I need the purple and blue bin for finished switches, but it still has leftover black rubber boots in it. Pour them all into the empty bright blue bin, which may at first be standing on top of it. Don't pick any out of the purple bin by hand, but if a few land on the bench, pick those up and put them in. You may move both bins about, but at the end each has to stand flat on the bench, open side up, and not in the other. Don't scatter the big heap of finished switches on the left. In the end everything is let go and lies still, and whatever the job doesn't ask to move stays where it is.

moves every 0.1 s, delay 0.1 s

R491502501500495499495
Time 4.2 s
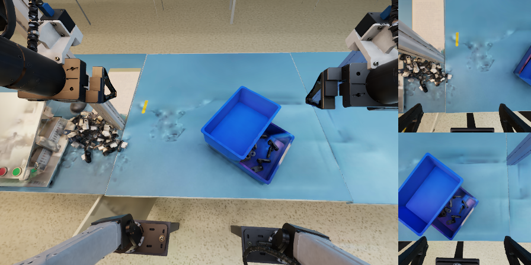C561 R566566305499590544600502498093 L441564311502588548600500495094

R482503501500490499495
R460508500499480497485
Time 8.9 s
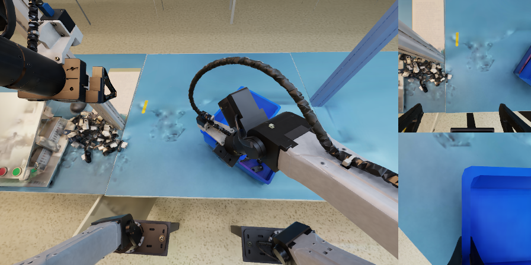C561 R513614301473591531562492578007 L441564311502588548600500495094

R500501499499500500494
R500501499499500500494
R503499492495499498494
R507496485492497496494
R514477486492497496494
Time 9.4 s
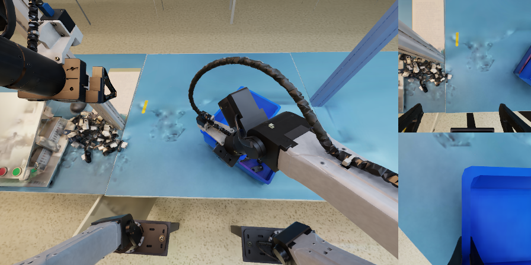C561 R513614301473591530562492578006 L441564311502588548600500495094

R521459487493498497494
R535445495497502500494
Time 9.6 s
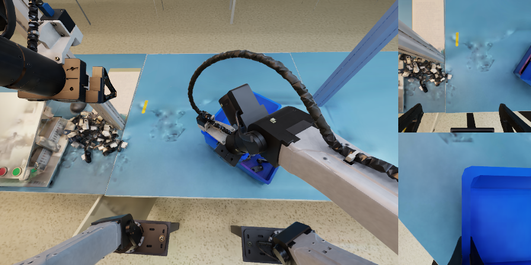C561 R515610299474593525561496579006 L441564311502588548600500495094

R546438504501505500494
R558439508506508500494
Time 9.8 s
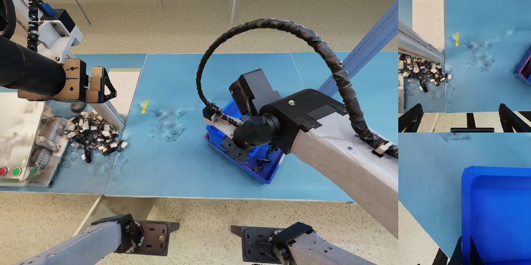C561 R519605300474594523563499577006 L441564311502588548600500495094

R562441507508508500494
R566451502508507499494
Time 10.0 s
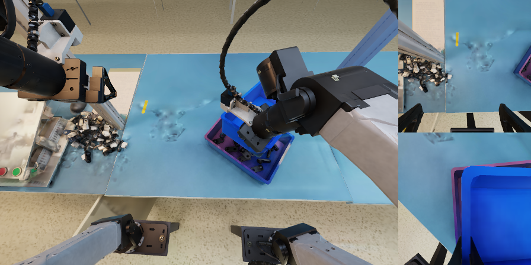C561 R529597303475593526569499572006 L441564311502588548600500495094

R567457500508506498494
R570467500508504497494
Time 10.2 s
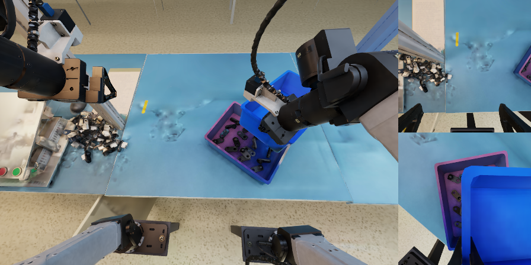C561 R541591304477593529575498566006 L441564311502588548600500495094

R572474502509503496494
R575486505509502495494
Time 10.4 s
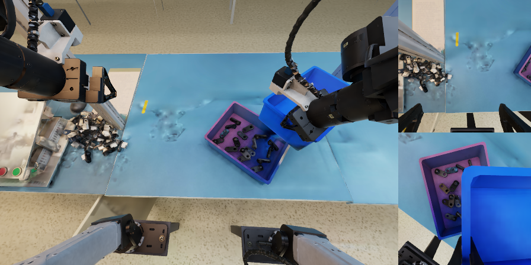C561 R557586304480592534581496558006 L441564311502588548600500495094

R576495507508500494494
R576505508509497493494
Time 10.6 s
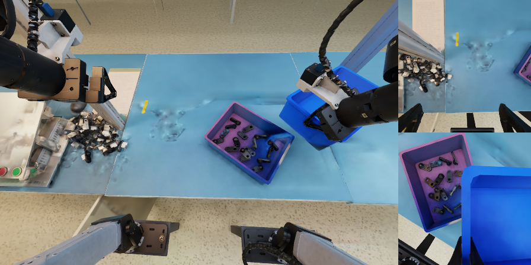C561 R567587304482592535584495555006 L441564311502588548600500495094

R576510511510494492494
R574519511511492491494
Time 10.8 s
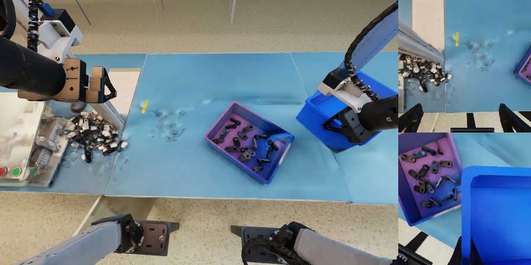C561 R580591304484592535585496552006 L441564311502588548600500495094

R572526512512491491494
R566536510511493492494
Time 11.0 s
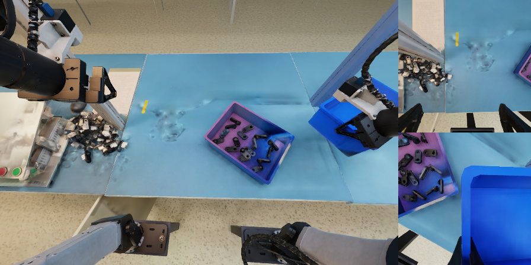C561 R592597304484592535585495552006 L441564311502588548600500495094

R560545507509496493494
R540548503506497496494
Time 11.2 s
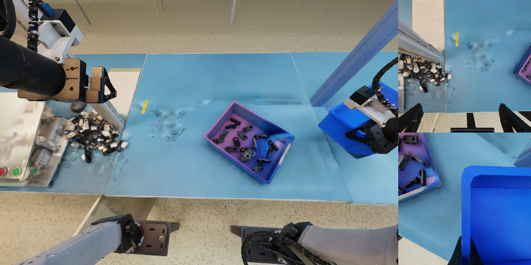C561 R603605304485592537585493552006 L441564311502588548600500495094

R526546501504498497494
R510532501504498498495
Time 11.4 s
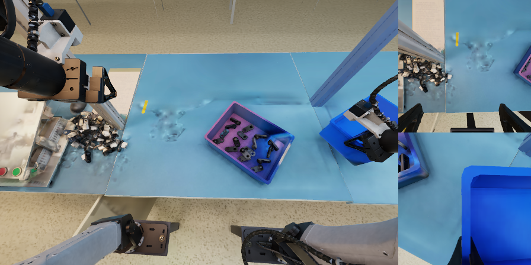C561 R609616302484592536586495551006 L441564311502588548600500495094

R502522502503498499494
R501507505504498498494
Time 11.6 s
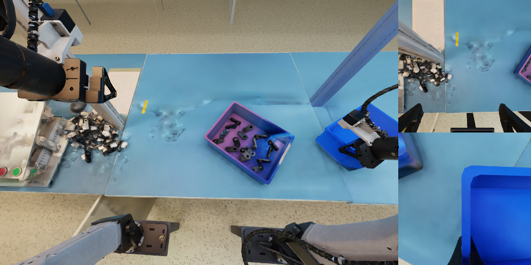C561 R609623301483592535586497551006 L441564311502588548600500495094

R502498507505498498494
R503494507505498497494
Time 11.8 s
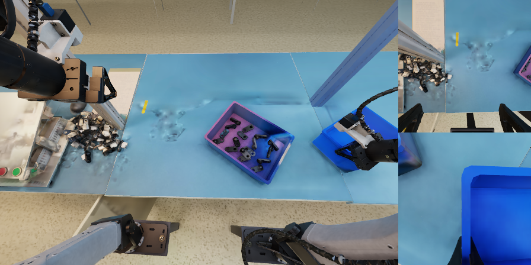C561 R609625300482592535586497551006 L441564311502588548600500495094

R502493506505498498494
R501493505504498498494
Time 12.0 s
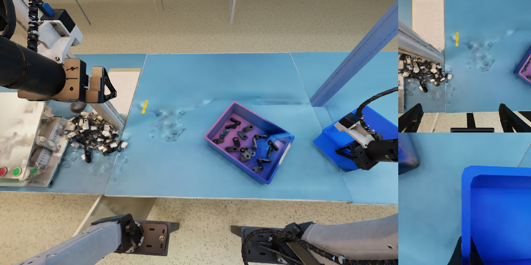C561 R609625301483592536586496551006 L441564311502588548600500495094

R501493504504498499494
R500493504503498499494
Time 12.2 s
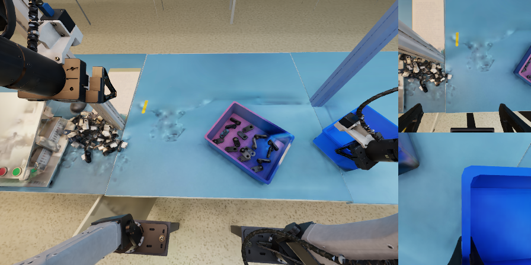C561 R609625301483592536586495552006 L441564311502588548600500495094

R501494503503499499494
R501495502
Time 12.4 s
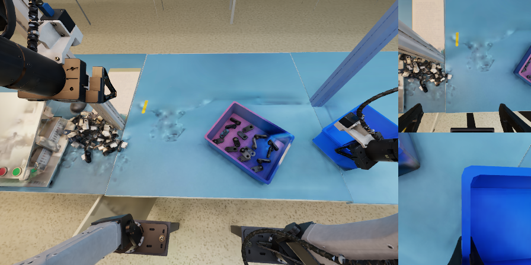C561 R609625302482591537585495552006 L441564311502588548600500495094

R502495502
R501495501
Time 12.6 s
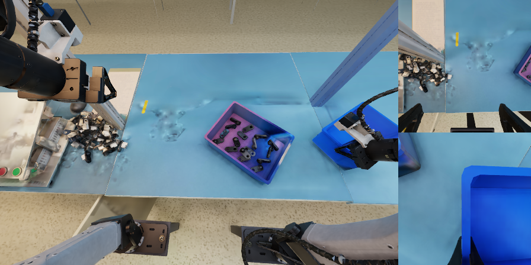C561 R609625302482591538585495553006 L441564311502588548600500495094

R501495501
R501496501
R501496501
R501497500
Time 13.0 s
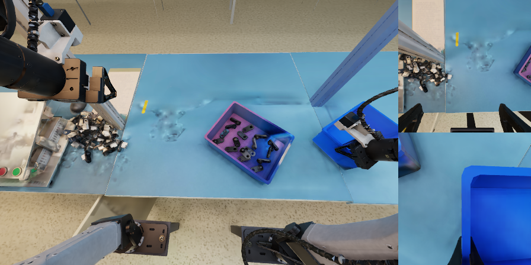C561 R609624302482591538585494553006 L441564311502588548600500495094

R501498500
hold
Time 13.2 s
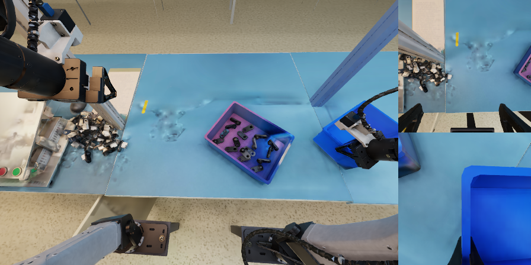C561 R609624302483591539585494553006 L441564311502588548600500495094

hold
hold
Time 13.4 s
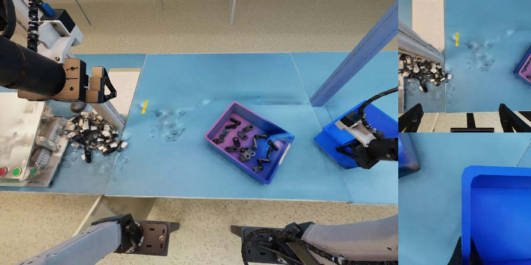C561 R609624302483591539585493553006 L441564311502588548600500495094

R503506502500500499495
R505513503501500498494
R503517502
R500521499499500500495
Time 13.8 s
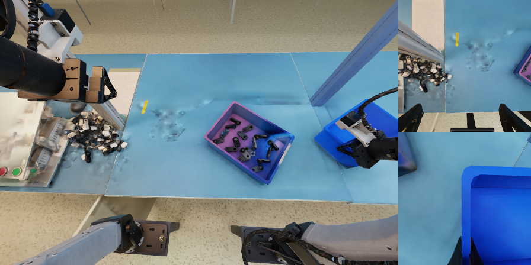C561 R611624303486590540585490552006 L441564311502588548600500495094

R496520497498500502495
R497519497497500503495
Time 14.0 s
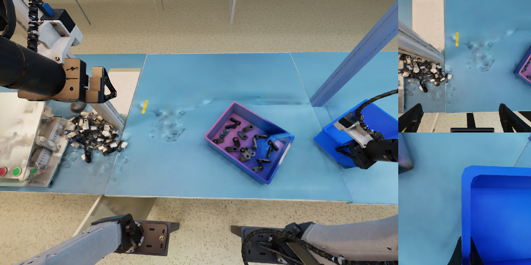C561 R610626303486590541585490552006 L441564311502588548600500495094

R497517497497500503528
R497516497497500503528
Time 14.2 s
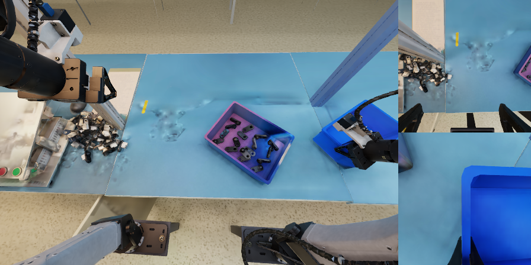C561 R610626303486590541585489552010 L441564311502588548600500495094

R496516495496500504520
R493517493495501505500
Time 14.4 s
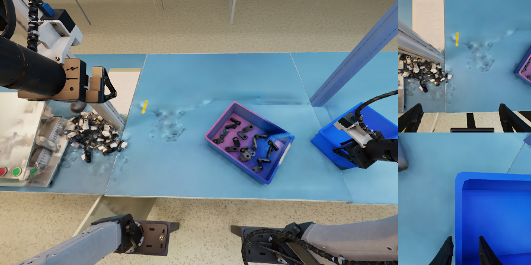C561 R612626304488590543584486552033 L441564311502588548600500495094

R492517492494501506500
R491517491494501506500
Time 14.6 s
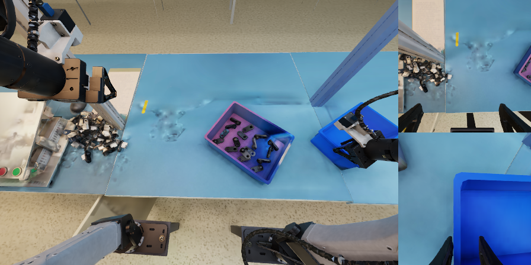C561 R612626304488590543584486552033 L441564311502588548600500495094

R492510490494501506500
R493500490495500505500
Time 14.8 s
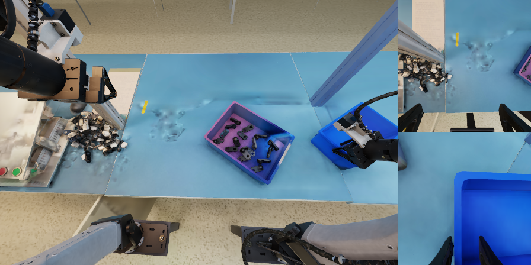C561 R611627304487590542584488553033 L441564311502588548600500495094

R495472490497500503500
R497447490
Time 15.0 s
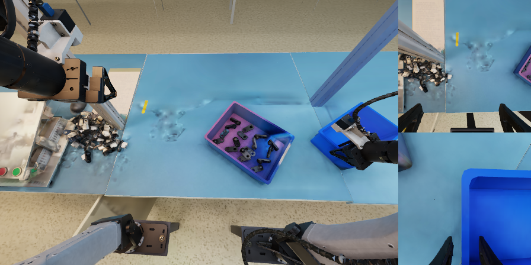C561 R609627302483590539584493553033 L441564311502588548600500495094

R490426499502499502500
R477415507505498504500
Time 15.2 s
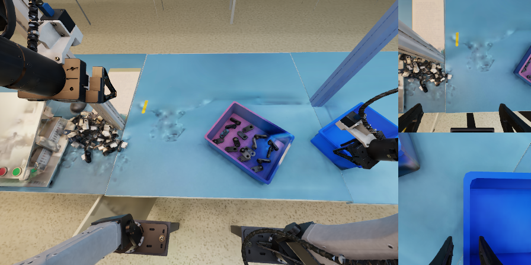C561 R610621302483590539585493553033 L441564311502588548600500495094

R454429520507494510505
R437447532508491516505
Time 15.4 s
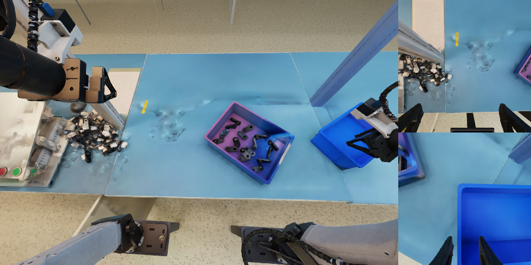C561 R610608304484589543584489554034 L441564311502588548600500495094

R425470541507489520505
R425483545507489521500
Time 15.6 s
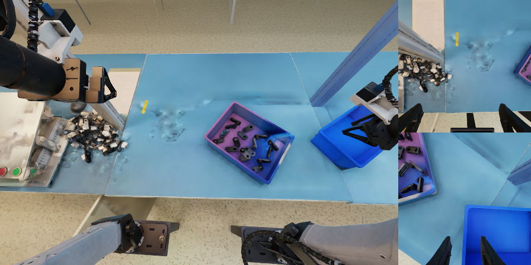C561 R600601311475586545580492559038 L441564311502588548600500495094

R428495546507491520500
R431506547507491519500
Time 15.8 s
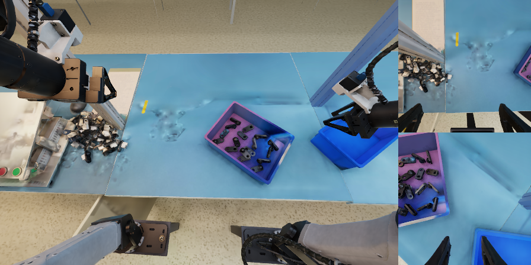C561 R588599317464581546576497565039 L441564311502588548600500495094

R434524543505492518500
R438536539503492517500
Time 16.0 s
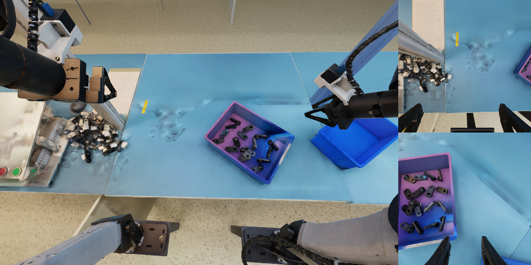C561 R573602326451575545570503572039 L441564311502588548600500495094

R449542531503494513500
R460542527504496509500
